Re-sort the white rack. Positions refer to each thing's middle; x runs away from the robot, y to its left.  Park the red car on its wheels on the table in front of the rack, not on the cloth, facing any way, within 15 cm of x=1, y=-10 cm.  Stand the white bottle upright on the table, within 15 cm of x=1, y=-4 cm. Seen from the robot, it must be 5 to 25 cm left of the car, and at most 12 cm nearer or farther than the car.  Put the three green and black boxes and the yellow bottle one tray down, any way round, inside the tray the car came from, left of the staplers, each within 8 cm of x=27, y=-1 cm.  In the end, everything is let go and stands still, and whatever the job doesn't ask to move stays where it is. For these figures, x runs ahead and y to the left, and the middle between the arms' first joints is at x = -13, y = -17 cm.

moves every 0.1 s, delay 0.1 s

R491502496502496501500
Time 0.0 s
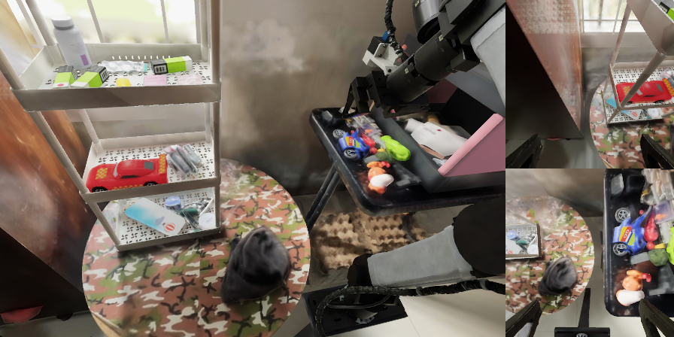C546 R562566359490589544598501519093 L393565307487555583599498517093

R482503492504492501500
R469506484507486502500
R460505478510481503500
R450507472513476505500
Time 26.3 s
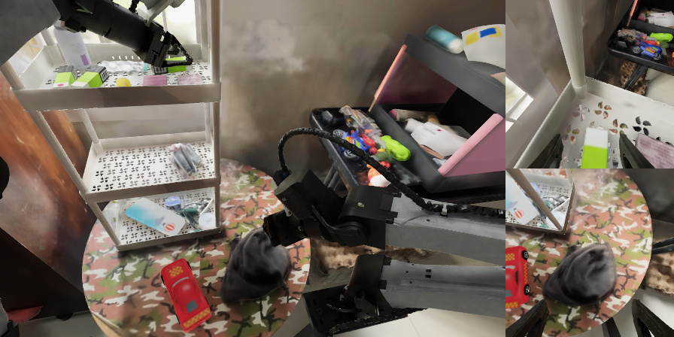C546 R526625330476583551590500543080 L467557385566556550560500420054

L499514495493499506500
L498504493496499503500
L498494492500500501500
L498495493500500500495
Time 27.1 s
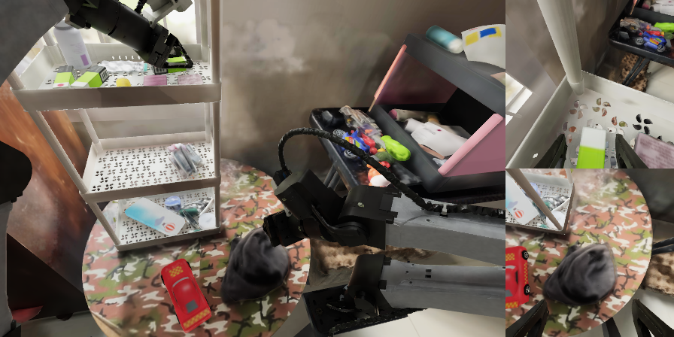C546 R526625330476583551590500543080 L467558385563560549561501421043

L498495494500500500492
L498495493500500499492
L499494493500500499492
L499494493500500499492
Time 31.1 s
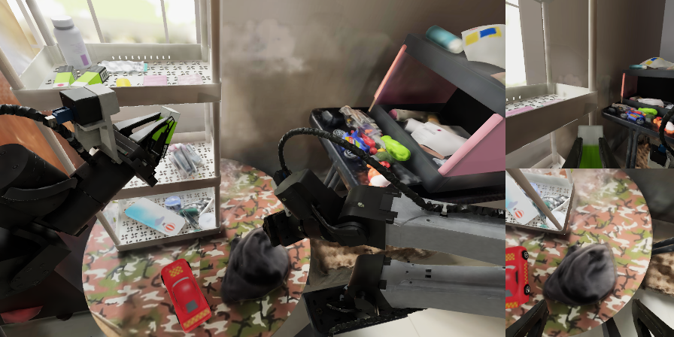C546 R526625330476583551590500543080 L467564335551474582585499447015

L461562527490470503500
L456558535488468502500
L455554541488467501500
L451550546487467500500
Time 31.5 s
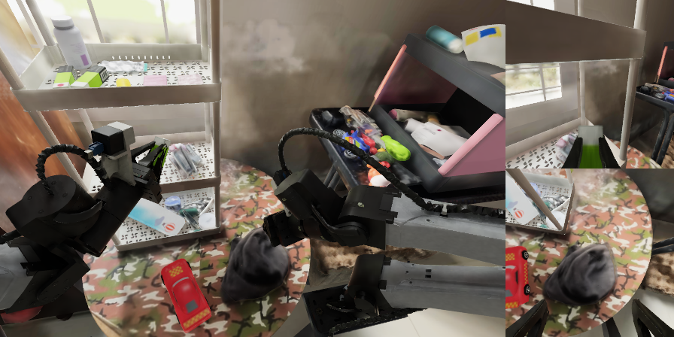C546 R526625330476583551590500543080 L458585344528490596596500472015

L450548548486468499500
L452538551487470497500
L455537552486473497500
L458542551480476497500
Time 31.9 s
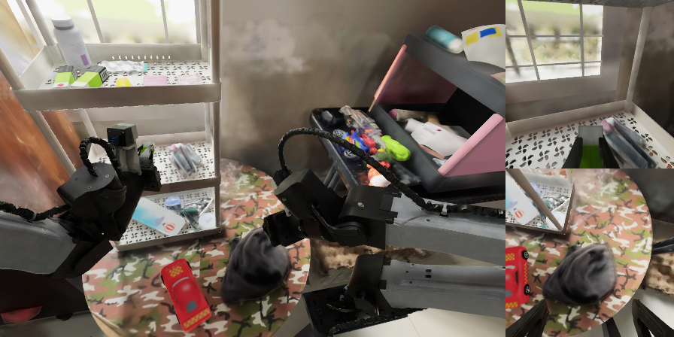C546 R526625330476583551590500543080 L445597360498504600600499502015

L460549550474478497500
L470551541470485496500
L478555532467491495500
L486557517467495495500
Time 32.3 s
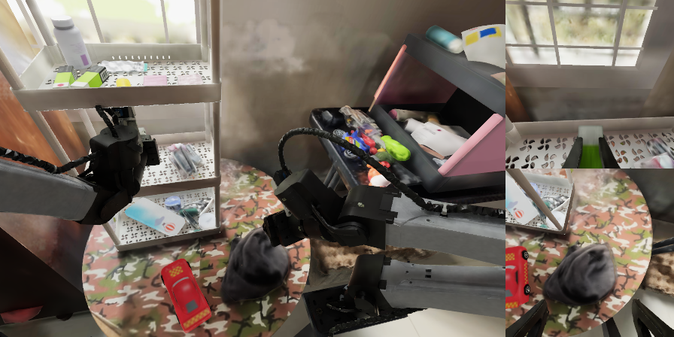C546 R526625330476583551590500543080 L436603376481524595598496521015

L492557508467498494500
L496552501470499494500
L496546498473499494500
L495538497478499495500
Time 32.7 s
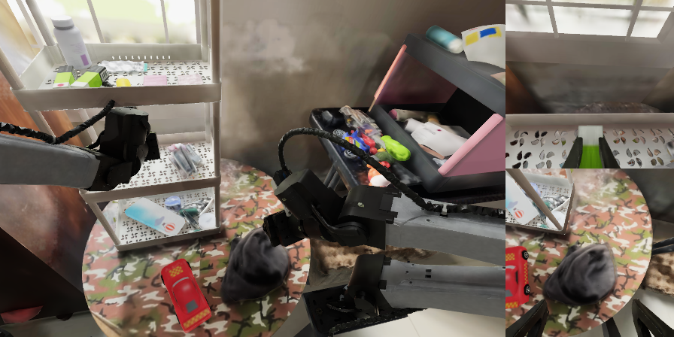C546 R526625330476583551590500543080 L435612379482548586597496522015

L494532498482498495500
L497526497487499499500
L500521497491499502500
L500518498494499502521
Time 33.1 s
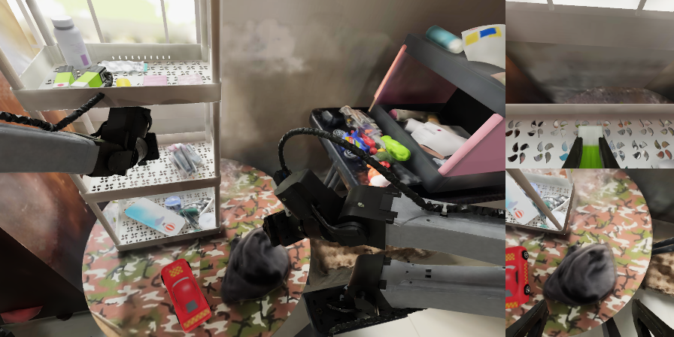C546 R526625330476583551590500543080 L434616378483558580597496523015

L498515501496499502521
L499513502497499501513
L499513502497499501500
L499512502497499501500
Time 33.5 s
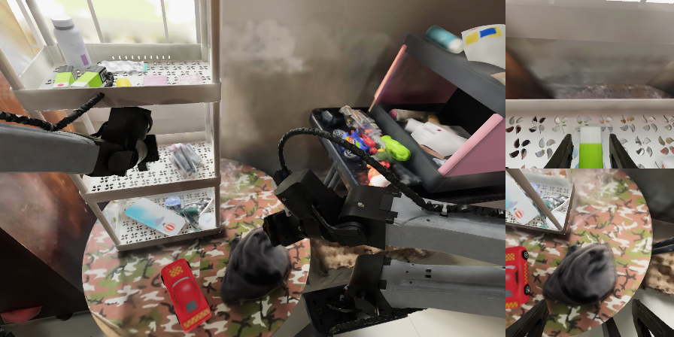C546 R526625330476583551590500543080 L434616378483559579597497523036

L499512502497499501500
L499512502497499501500
L499512502497499501500
L499512502497499501500
L499511502
L499507501
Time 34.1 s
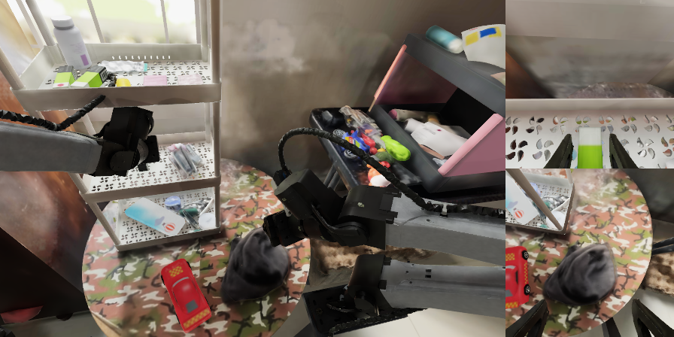C546 R526625330476583551590500543080 L434619378483561578597498523036

L498503500
L499500501
hold
L498489500507499501500
L497478500513499502500
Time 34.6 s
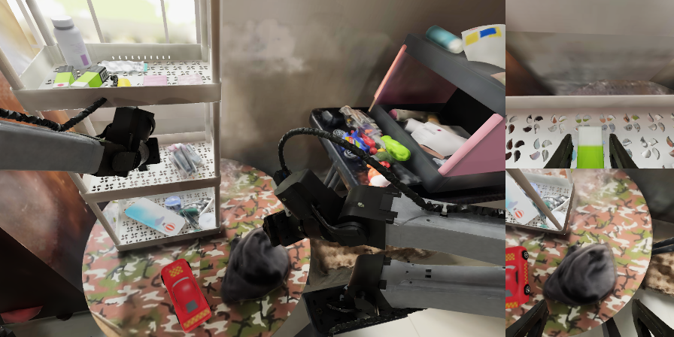C546 R526625330476583551590500543080 L434619378482561577597499523036

L497472499519499503500
L497466498522498504500
L498457497527498505500
L498452494530497505500
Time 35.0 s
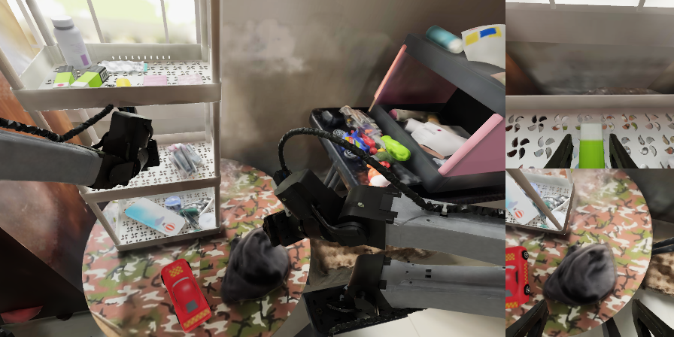C546 R526625330476583551590500543080 L434616377481549585597498523036

L500450477532496507500
L501447463533494507500
L507446447530495506500
L509445439526495505500
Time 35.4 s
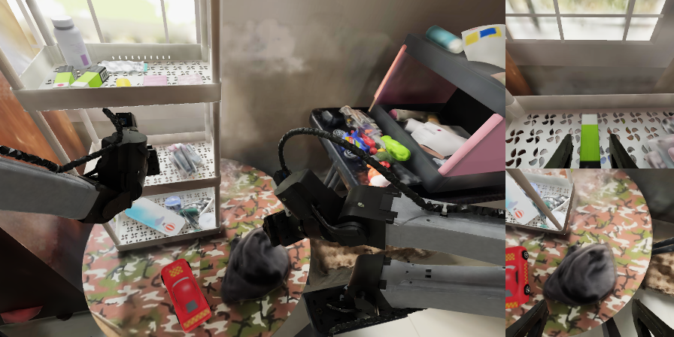C546 R526625330476583551590500543080 L437609367479526594598500522036

L510444437520496504500
L509448438515497503500
L508443445510498502500
L507440451506499503500
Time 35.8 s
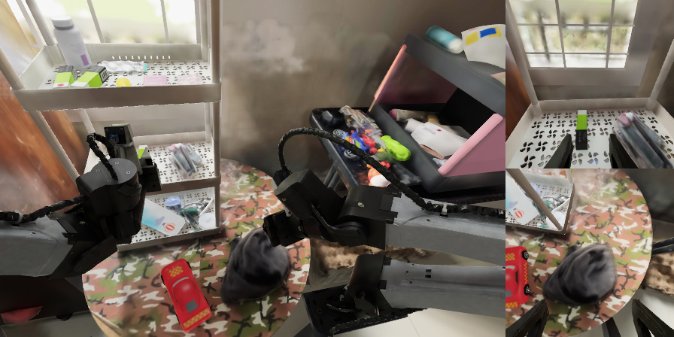C546 R526625330476583551590500543080 L445590347483507598598497517036

L503440458501501505505
L501442464498502507505
L499449473495505508500
L499457480492507509500
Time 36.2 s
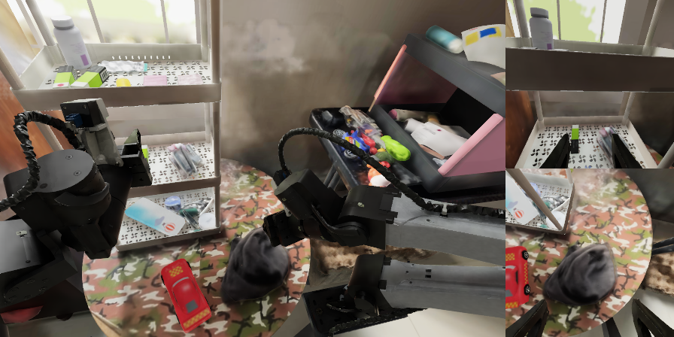C546 R526625330476583551590500543080 L448566335488500599599491512040

L494465489489508510500
L491468495487508509500
L489478503484508508500
L488488510481508508500
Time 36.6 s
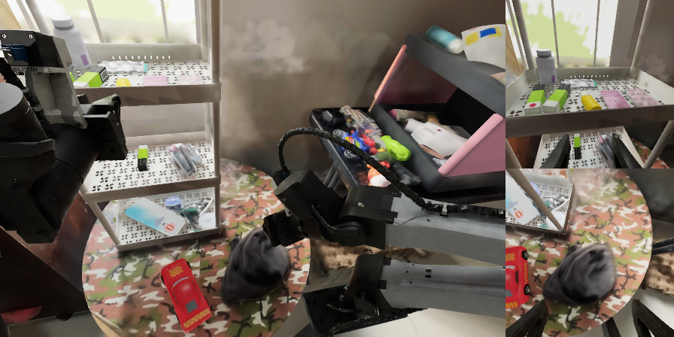C546 R526625330476583551590500543080 L445548333493506600600495507040

L487502521475507506500
L487512529470508505500
L483516531469506501500
L481518528470505498500
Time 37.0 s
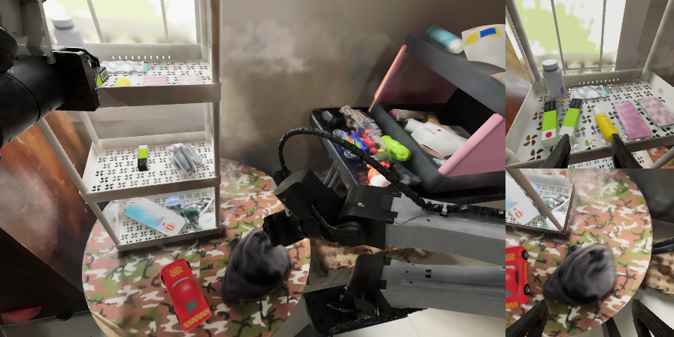C546 R526625330476583551590500543080 L438543344493527596600501507040

L485516518477505496500
L488513511483504495500
L497512502489505497500
L503508498493505500500
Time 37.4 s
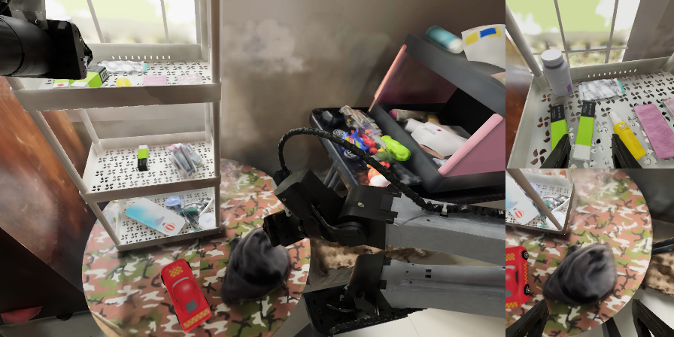C546 R526625330476583551590500543080 L432545350494545589600499507040

L504504496497504500500
L502500498
L500498499
L500497499
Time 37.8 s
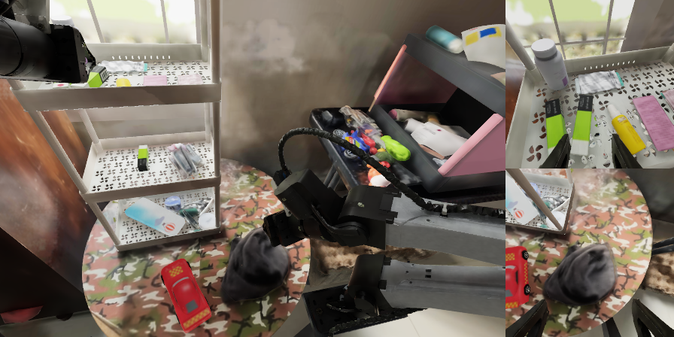C546 R526625330476583551590500543080 L433547350496548588600500504040

L500497499
L500497499
L500497500
L500497500
L499497500
L499497500
L500497500
L500497499
L500497499
L499497500
L499497500
L499497500
L500497499
L500497499
L500497499
L500497499
L500497500
L499497499
L499497500
L500497499
L499497499
L499501508499501500500
L498504516497503500500
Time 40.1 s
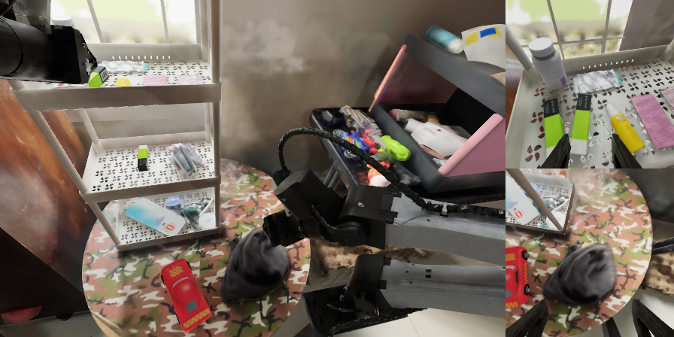C546 R526625330476583551590500543080 L433547350498548588600499503040

L495509527494504500500
L494515533492505500500
L496520531490505500500
L499522526490505500500
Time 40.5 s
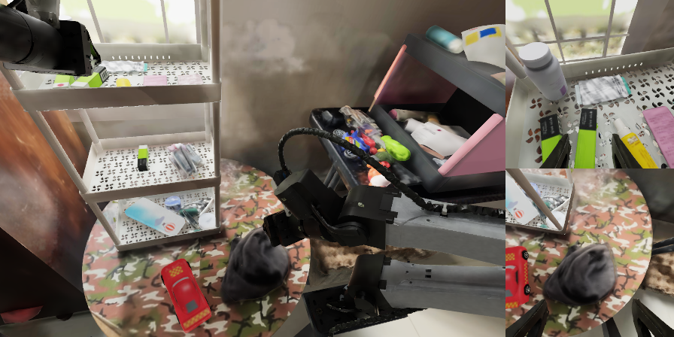C546 R526625330476583551590500543080 L431551360498555584600499502040

L502519516491503499500
L501515510493501498500
L500509503497501498500
L499504499501500498500
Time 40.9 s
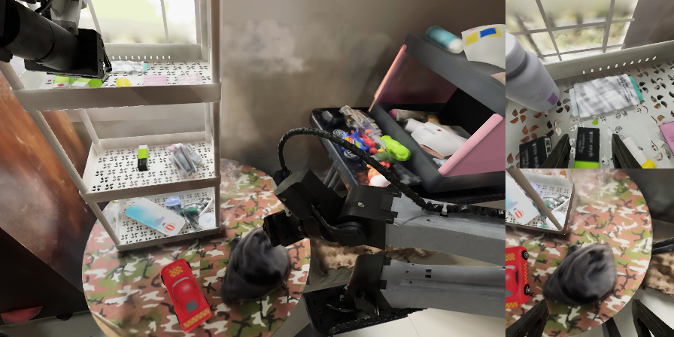C546 R526625330476583551590500543080 L431556364501561579600499500040

L498504498
L498505498
L499501499
L499501499
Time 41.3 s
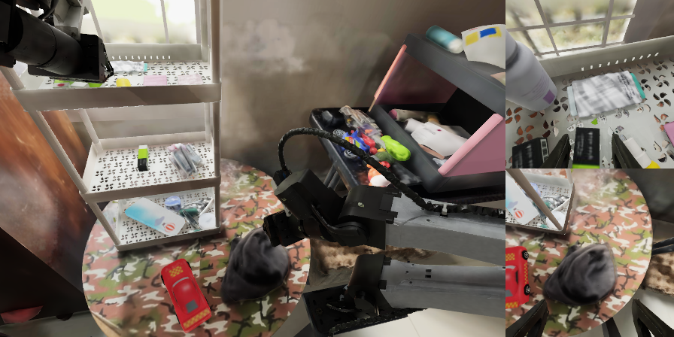C546 R526625330476583551590500543080 L431558364501561579600499500040

L498501498501500499495
L498501498501500499495
L498501498501499499492
L498500498501499499492
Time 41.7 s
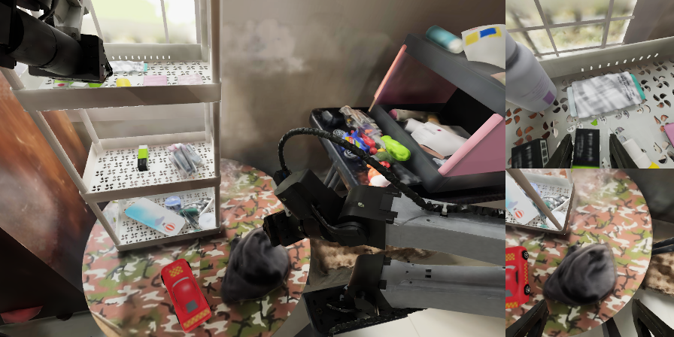C546 R526625330476583551590500543080 L431558365501561580600499500034

L498500498500499499492
L498500498500500499492
L498500497501500499492
L498500497501499499492
